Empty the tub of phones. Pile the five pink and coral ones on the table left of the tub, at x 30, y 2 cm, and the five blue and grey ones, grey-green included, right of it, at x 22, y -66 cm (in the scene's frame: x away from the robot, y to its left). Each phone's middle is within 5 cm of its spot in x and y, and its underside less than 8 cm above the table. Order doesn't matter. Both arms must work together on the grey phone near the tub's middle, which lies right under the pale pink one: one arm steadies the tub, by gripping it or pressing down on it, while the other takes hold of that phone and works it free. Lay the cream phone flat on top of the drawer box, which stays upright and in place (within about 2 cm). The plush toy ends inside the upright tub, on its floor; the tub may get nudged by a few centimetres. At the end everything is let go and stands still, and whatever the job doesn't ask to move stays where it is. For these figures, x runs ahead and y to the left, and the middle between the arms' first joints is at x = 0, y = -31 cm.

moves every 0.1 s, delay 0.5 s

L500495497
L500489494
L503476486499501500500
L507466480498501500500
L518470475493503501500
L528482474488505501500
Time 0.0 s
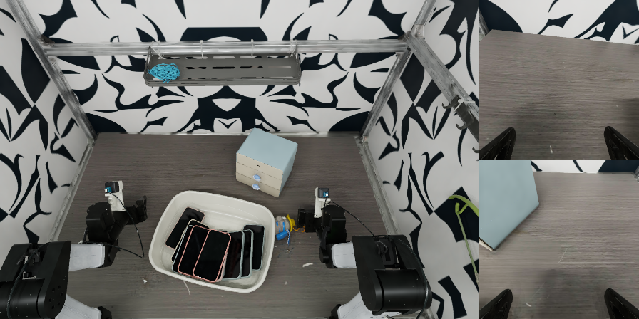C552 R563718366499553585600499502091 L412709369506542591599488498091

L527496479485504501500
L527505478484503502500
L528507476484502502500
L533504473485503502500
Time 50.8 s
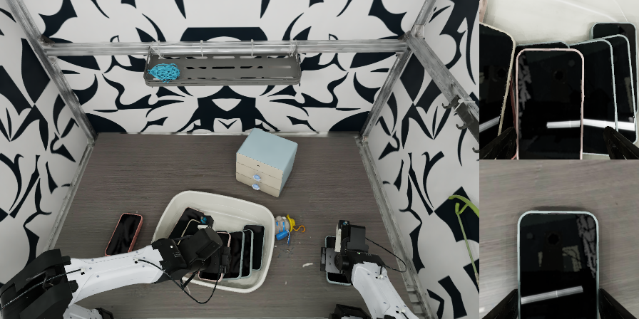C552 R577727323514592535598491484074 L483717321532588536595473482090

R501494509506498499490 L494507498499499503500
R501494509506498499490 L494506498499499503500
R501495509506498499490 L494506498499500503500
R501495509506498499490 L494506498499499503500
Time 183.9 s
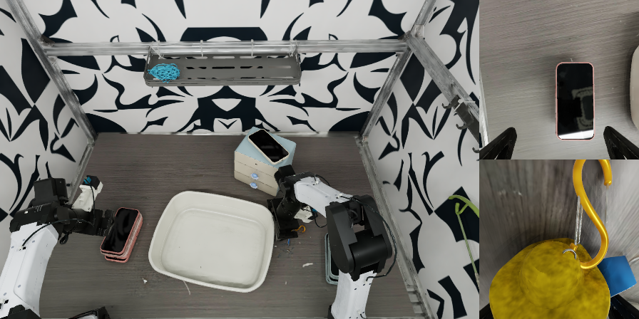C552 R529724348476597494519498402072 L399692341506588546599502484090

R506496501
R511494502
R518490503
R521487503
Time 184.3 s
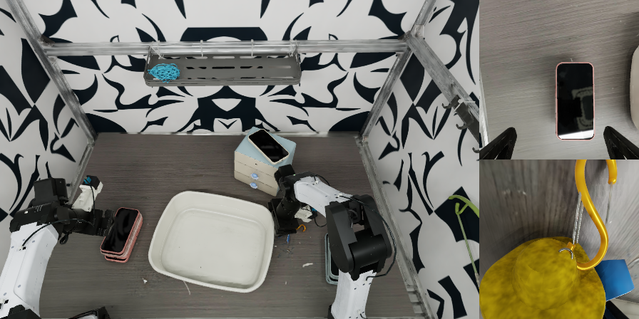C552 R529724349476597494518499402065 L399692341506588546599502484090

R522482501500497500490
R520478500501496500490
R514464498501493500490
R509451498502490501490
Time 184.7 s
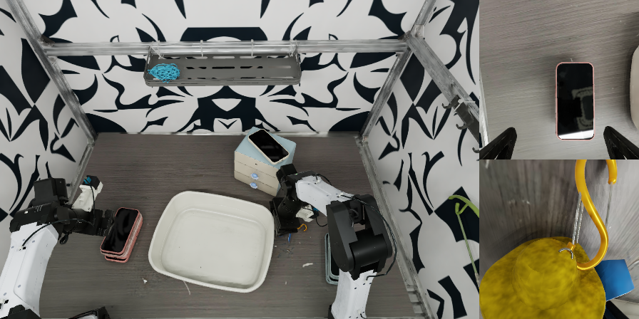C552 R530724350476597495516499401065 L399692341506588546599502484090

R500434496503487501490
R496426491502485501490
R482433479500483501490
R471444470498483500490
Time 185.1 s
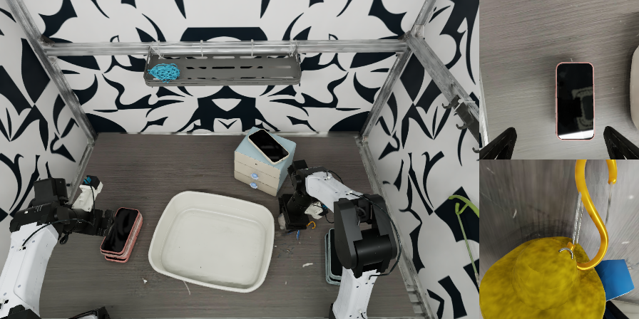C552 R538721352476597494515497401065 L399692341506588546599502484090

R461465462497483500490
R459479463497486500490
R461486467498489500490
R474489478500494500490
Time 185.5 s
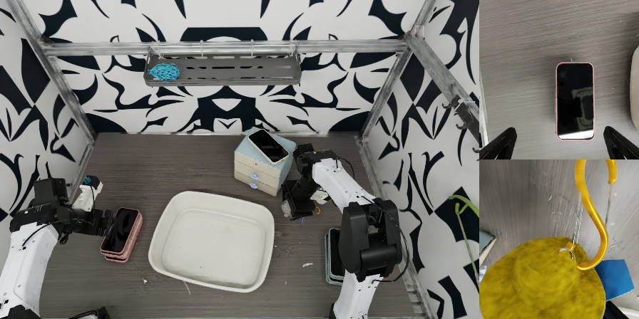C552 R538702356475597498525504403065 L399692341506588546599502484090

R473489480501495501490
R470489481502495501490
R463489479502494502490
R470489483503495502490
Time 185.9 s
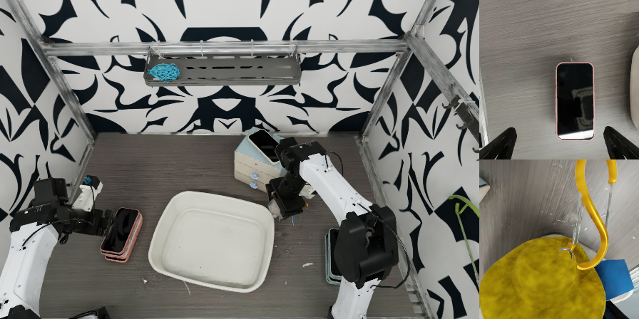C552 R524695347477597491541501409065 L399692341506588546599502484090

R470490487503496502490
R467491488504496502490
R460491485504494502490
R468494487503495502490
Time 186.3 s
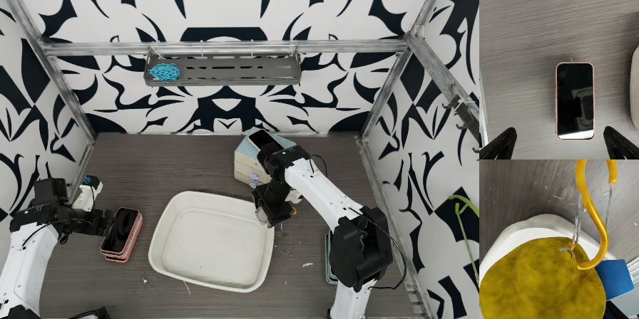C552 R514695341478597488547500412065 L399692341506588546599502484090

R471505490502495501490
R472514491502494500490
R470518490502493500490
R474528490502491501490
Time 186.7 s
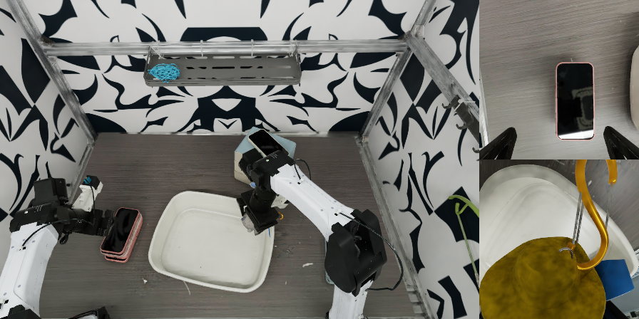C552 R506694336477597487551501414065 L399692341506588546599502484090

R483536494502492501490
R490543497502492501490
R492542500503492501490
R493536502503492502490
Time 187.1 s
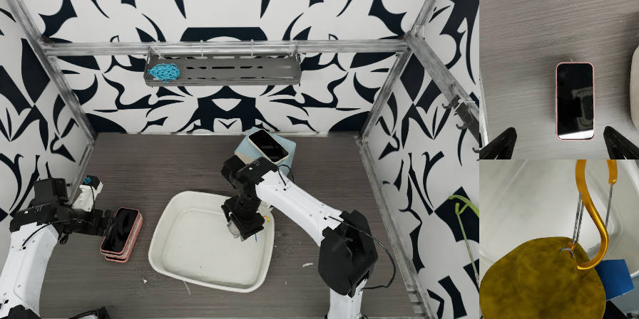C552 R495696331478597487558502419065 L399692341506588546599502484090

R493528502504492503490
R494520501504493503490
R495517500503494502490
R496515499502494502490
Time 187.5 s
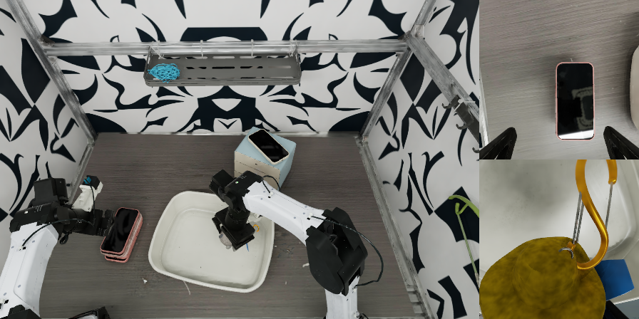C552 R492708329479597485562501422065 L399692341506588546599502484090

R496515498502495501490
R498514497501495500490
R498512497501496500490
R498512497501496500490
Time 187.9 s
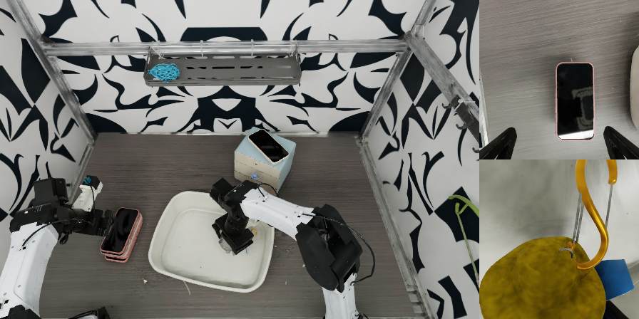C552 R491716330478597486565504424065 L399692341506588546599502484090

R499512496501496500490
R499512496500496500490
R499509496501496500490
R499506496501496500490
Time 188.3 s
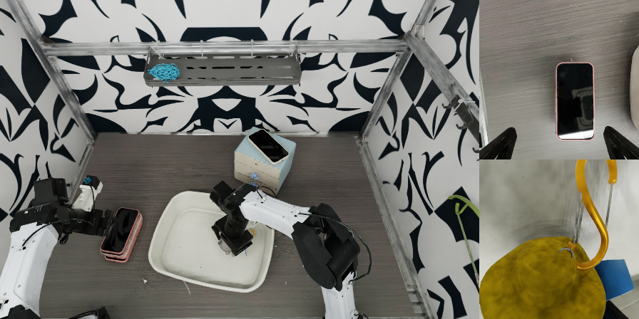C552 R490719330478596486566505425065 L399692341506588546599502484090

R500504495500497500490
R500503495500497500490
R500503495500497500490
R500503495500497500490
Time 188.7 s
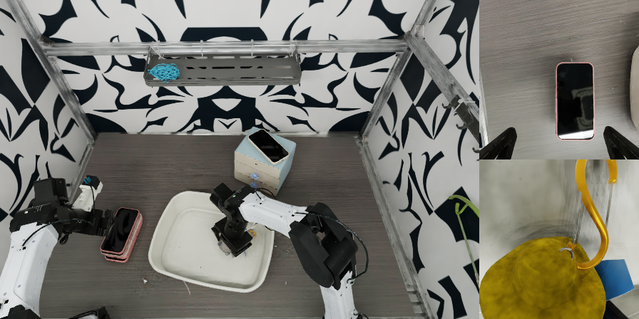C552 R490722330477596486566505425065 L399692341506588546599502484090

R500503495500497500490
R500502495500497499490
R501502495500497499490
R500502495500497500490
R501502496500497500490
R501502496
R500501497
R500500497
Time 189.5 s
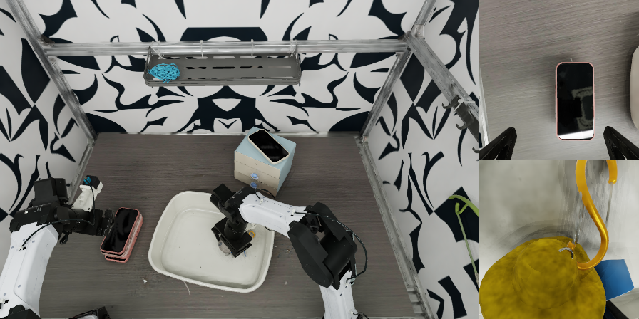C552 R490722330477596487567506426065 L399692341506588546599502484090

R500500497
R500500497
R500500497
R500500497
R500500497
R500500498
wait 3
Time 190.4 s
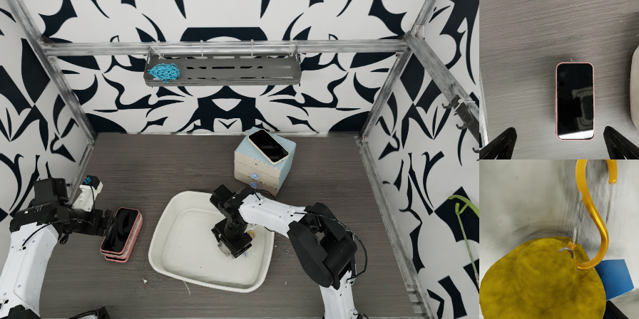C552 R490723330478596486568505426065 L399692341506588546599502484090

hold
hold
R499498500500500500526
R499498500500500500526
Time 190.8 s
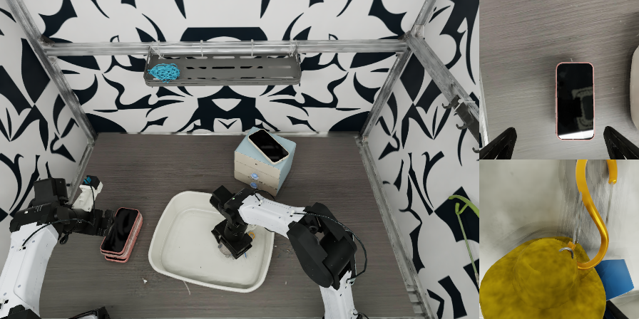C552 R490723329478597486568505427065 L399692341506588546599502484090

R499498500500500500524
hold
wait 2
R500492501
R499486501
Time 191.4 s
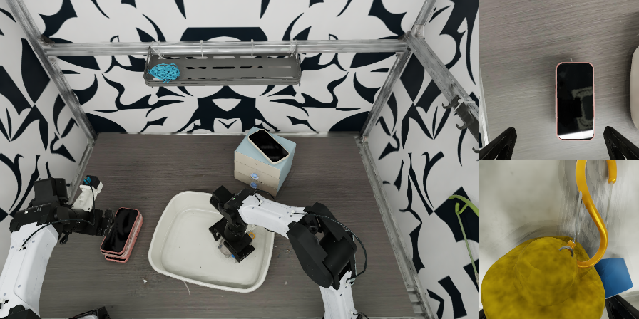C552 R490723329478597486569505427089 L399692341506588546599502484090

R499470501
R501456500502500501500
R506441495503500504500
R512432490505500506500
R517433487505500507500
R518439486505500507500
R515456490503500505500
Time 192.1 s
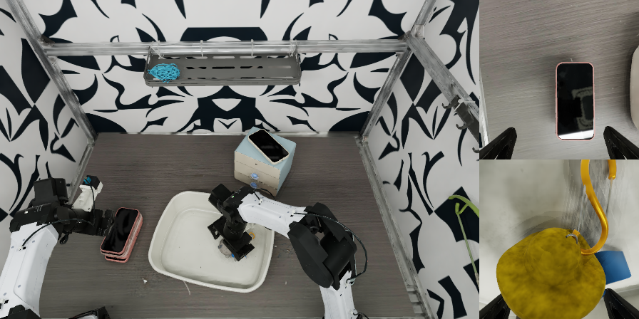C552 R489719330478596486569506428089 L399692341506588546599502484090

R511470492502500503500
R507484497
R505491499
R503493501
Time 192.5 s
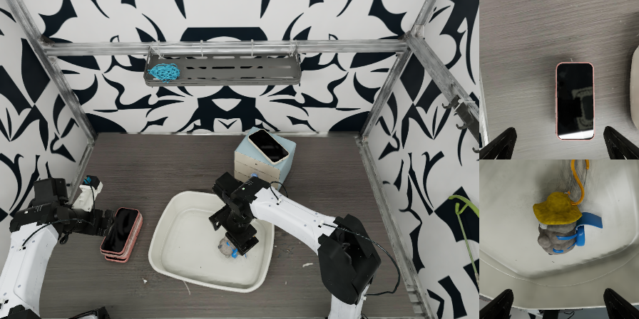C552 R492698327471595493568516429089 L399692341506588546599502484090

R502493502
R502493503
R501493503
R501493503
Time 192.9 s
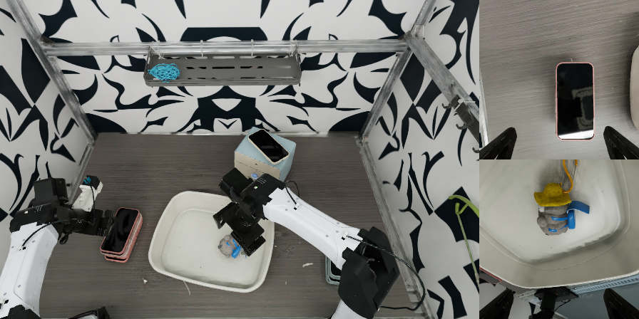C552 R494692325469595494568518429089 L399692341506588546599502484090

R501493503
R501493503
R501493503
R501493503
R501494502
R501496501
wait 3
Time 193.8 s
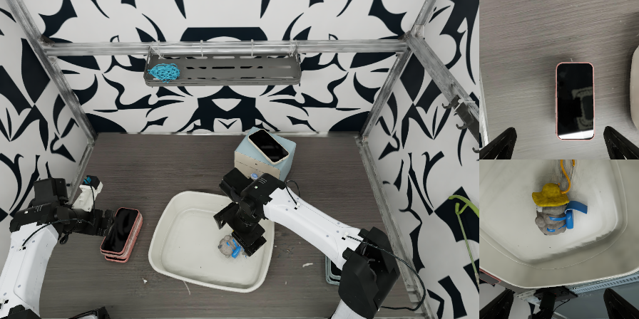C552 R495691325469595494568518429089 L399692341506588546599502484090

hold
hold
hold
hold
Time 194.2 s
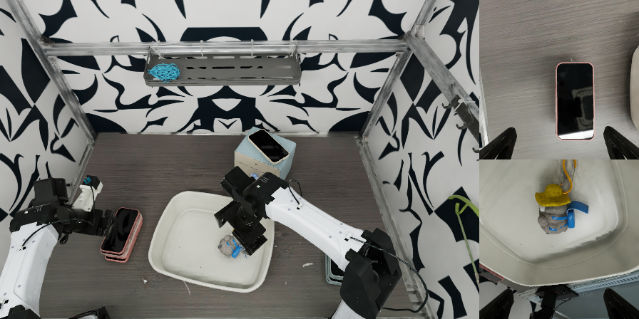C552 R495691325468595494568519429089 L399692341506588546599502484090

hold
hold
hold
hold
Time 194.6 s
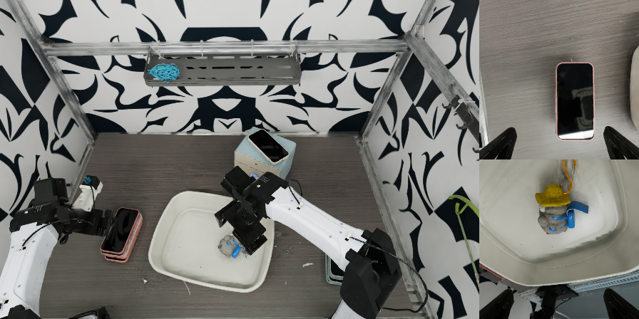C552 R495690325468595495568519429089 L399692341506588546599502484090

hold
hold
hold
hold
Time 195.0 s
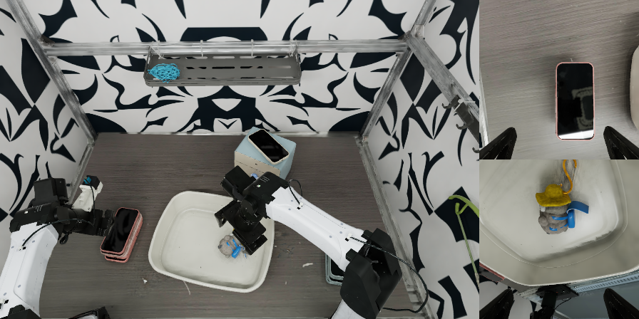C552 R495690325468595495568519429089 L399692341506588546599502484090

done
